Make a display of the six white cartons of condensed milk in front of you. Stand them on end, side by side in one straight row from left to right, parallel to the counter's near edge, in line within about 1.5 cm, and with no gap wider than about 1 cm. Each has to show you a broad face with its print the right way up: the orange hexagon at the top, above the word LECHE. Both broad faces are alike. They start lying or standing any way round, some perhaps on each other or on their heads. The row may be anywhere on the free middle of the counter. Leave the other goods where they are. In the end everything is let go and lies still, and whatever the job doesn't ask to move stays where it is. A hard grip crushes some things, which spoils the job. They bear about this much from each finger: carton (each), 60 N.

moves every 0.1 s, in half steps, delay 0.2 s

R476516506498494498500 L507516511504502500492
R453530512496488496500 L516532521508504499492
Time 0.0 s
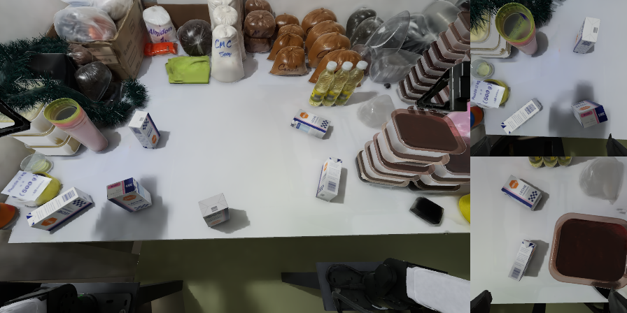C560 R591560314499587550600501500092 L405560302497588548600502502092

R424556525489478491500 L523550528512504499488
R409568532487474487500 L531556529514504499492
R412582546482470484500 L535564533520504498500
R421590557480468482500 L537572537522506498500
R434594568478464480500 L537578537522506496500
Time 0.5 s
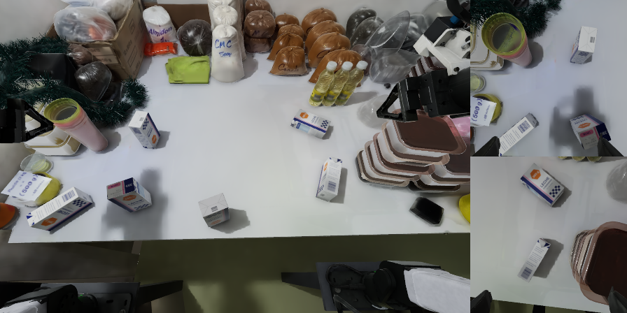C560 R579568317494589545599499514092 L407568308499584554600502500077

R440592574480458478500 L537580537522506496500
R453590583480452478500 L537580537524506496500
R460580594484448477500 L537580535524506496500
R471572603488444479500 L537578533524506498500
R479572606488442481500 L537578533522506498500
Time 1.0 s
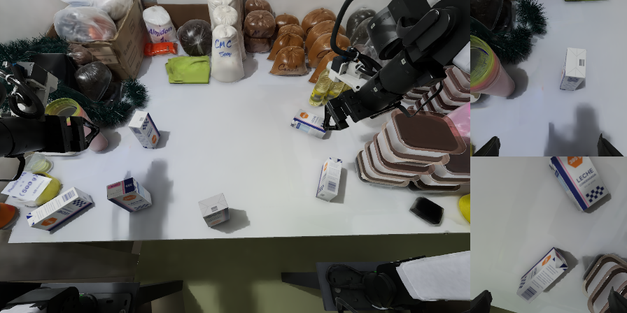C560 R564590329495597525592495539092 L414584319503572569600501494077

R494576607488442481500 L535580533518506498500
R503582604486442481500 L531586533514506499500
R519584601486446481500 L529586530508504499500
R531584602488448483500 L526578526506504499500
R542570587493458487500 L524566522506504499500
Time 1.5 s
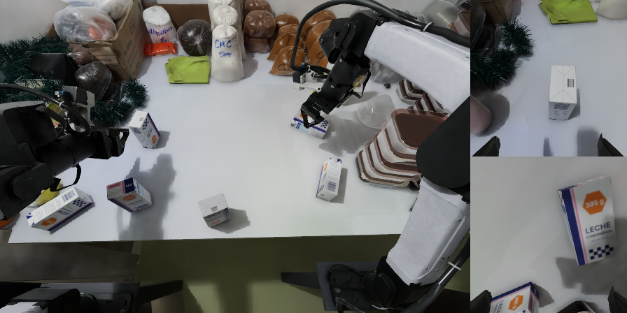C560 R560609349499600509574495567092 L421599330508555583599501489077

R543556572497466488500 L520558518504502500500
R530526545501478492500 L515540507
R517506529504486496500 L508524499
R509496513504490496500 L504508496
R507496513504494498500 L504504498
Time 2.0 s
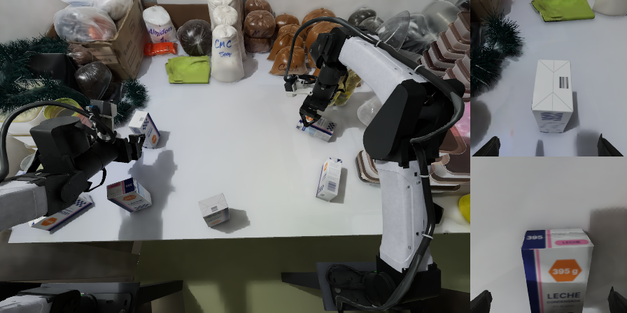C560 R565625364504600502556496582092 L426611335510551585599501487077

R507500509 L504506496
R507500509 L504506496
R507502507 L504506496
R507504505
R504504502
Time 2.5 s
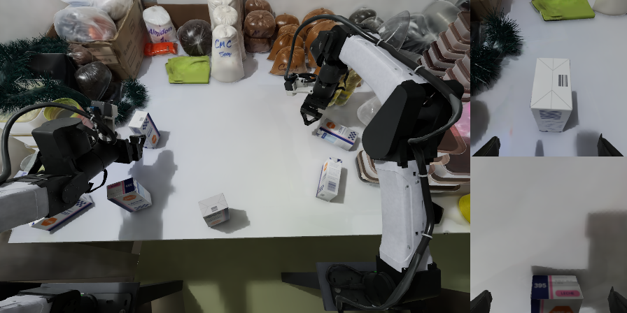C560 R566624366505600503553495585092 L426611335510551585599501487077

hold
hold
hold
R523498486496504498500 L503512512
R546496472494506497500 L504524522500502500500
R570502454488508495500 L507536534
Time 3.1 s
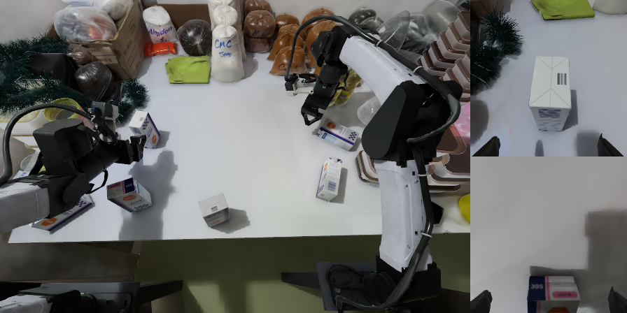C560 R566624366506600503553494585092 L426612335510551585599502487077

R586492446490510495500 L508534543
R580484455496508496500 L509524551
R571486459500506496500 L510508561506502497500
R549506469 L509496559508502497500
R534522475502500498500 L509494557508502499500
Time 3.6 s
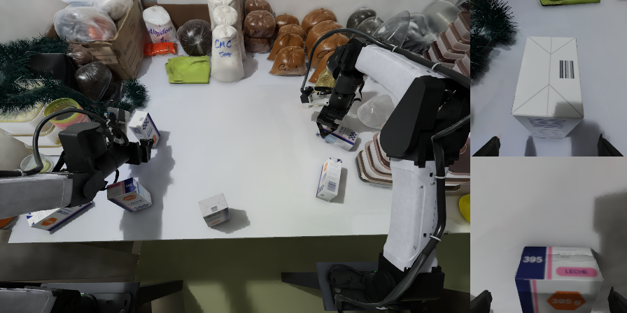C560 R580630357508599491558503581092 L427622339510554584599501487077

R517518486 L508488547508502499500
R509506493 L508486539506502499500
R502492502 L505480530506502499500
R500488498 L504478526508502499500
R500486496 L504480522506502499500
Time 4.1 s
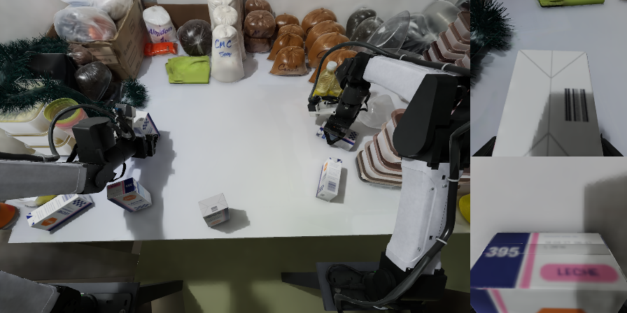C560 R587637354509599490560503580092 L428625346511553584599501487077

R500486496 L504482520
R500488496 L504482520
R500486496 L504480520
R500486498 L503486514
R500482500 L503494506
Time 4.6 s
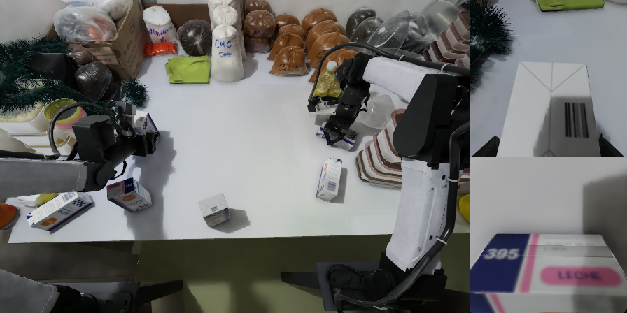C560 R588638354509599489559503580092 L428624348511552585599501487077

R500482502
R500488502
hold
hold
R500504498
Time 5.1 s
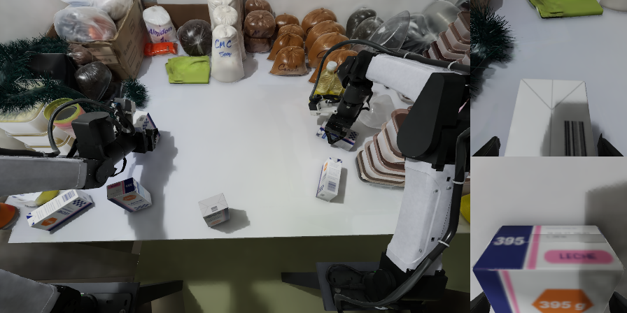C560 R588635354509599492559501580092 L428622349511551586599502487077

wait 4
R500502500498502498492 L500500500500500500492
R500502500498502498492 L500500500500500500492
R500502502498502500485 L500500500500500500485
R498502504500502500485 L500500500500500500485
R498502504500500500485 L500500500500500500485
R498502504500500500485 L500500500500500500485
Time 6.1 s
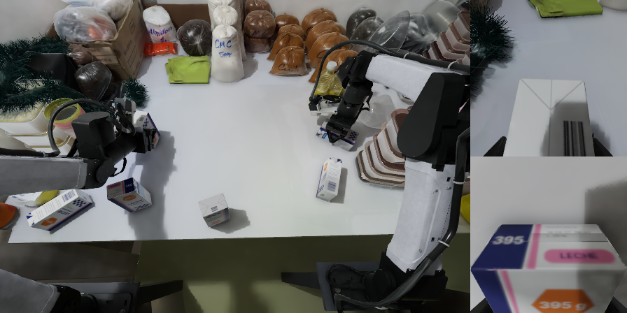C560 R588635354510599491559501580075 L428622349511551586599502487061

R498502504500500500485 L500500500500500500485
R498502504500500500485 L500500500500500500485
R500502504500500500485 L500500500500500500485
R498502504500500500492 L498500500500500500485
R498502502500500500492 L498500500500500500485
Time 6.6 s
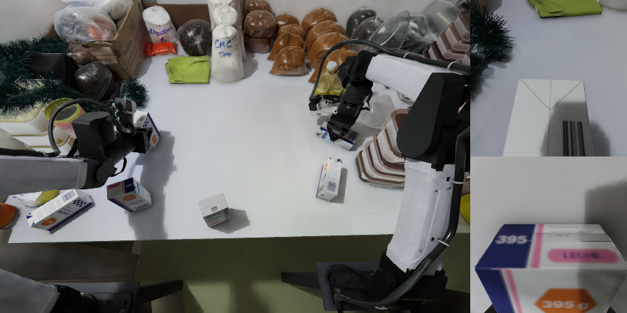C560 R588635354510599491559501580060 L428622349511551585599502486037

R500502500500500500492 L498500500500500500485
L498500500500500500492
L498500500500500500492
R481484508 L500476500502500500492
R463466517 L502450500
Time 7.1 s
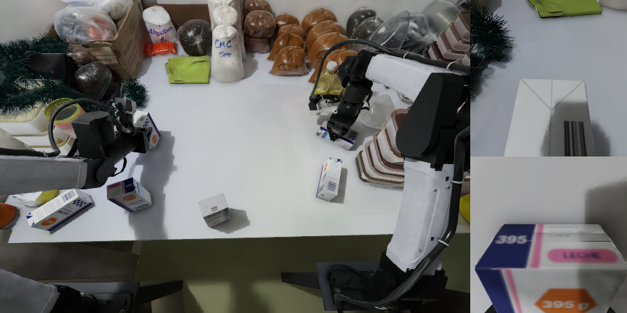C560 R588635354510599491559501580060 L428622349511551585599502486035

R429436533508504503490 L522432478495500492490
R392414546516504505490 L542416456493498487490
R373412540533512513490 L556414451486494473490
R370424530546522522490 L561414458478488460490
R378434501551530532490 L552416471471478450490
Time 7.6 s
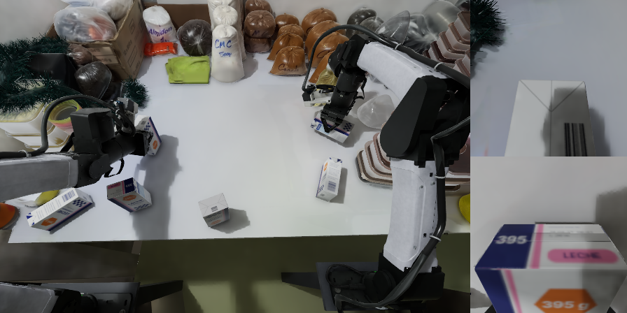C560 R578627359510599493560500580060 L432621342513563576599499485035

R386416484556534537490 L554420479467474445490
R386406478564536540490 L557424483463468443490
R383412470564538542490 L559428485461466445490
R386430460560538545490 L559434491457462448490
R392446456558538545490 L559454487450460452490
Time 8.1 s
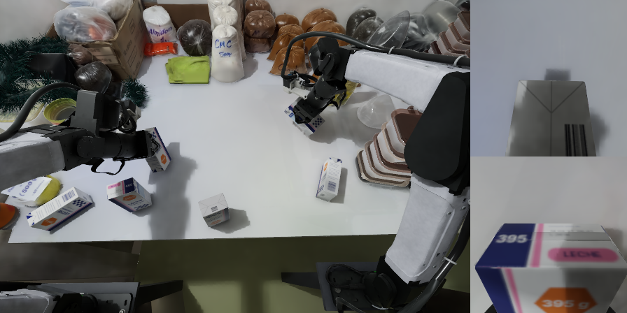C560 R555621363495595532573482566060 L440618329521585549596474504035

R401454453558540543490 L557472483444456457490
R411454454558542541490 L556480479442454461490
R416450457560544541490 L557484481443452467490
R422448463564546540490 L555488481441450471490
R425452465564548540490 L553500483440450475490
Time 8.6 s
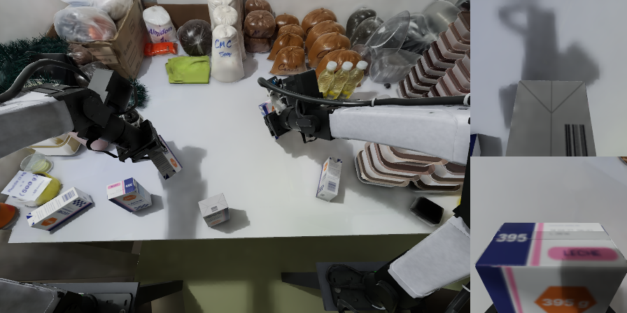C560 R530618357482569570588481543060 L448617322530594516584466543035

R429462468562548539490 L551512483436448480490
R436502476553548533490 L545524486438450483490
R446538479545548528490 L543530486439450487490
R482554496532542517490 L537528491457462490490
R503538514525534514490 L534524497471470493490
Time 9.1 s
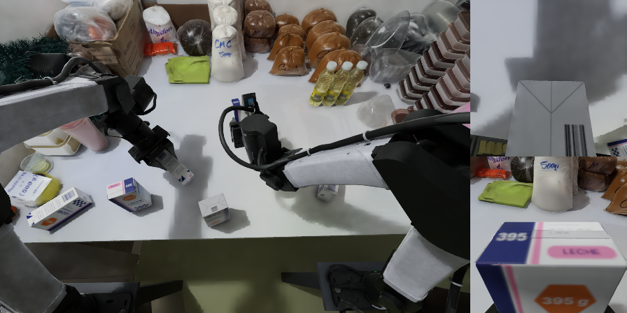C560 R507611352482529594598493521059 L454622318536592487566485573035

R514492521519524512490 L526504500487480491490
R512470517513516509490 L524490504495486490490
R511468509509510507490 L521480506499492490490
R509468507509508507490 L518480504499494492490
R507468507509508507490 L516482503499494492490
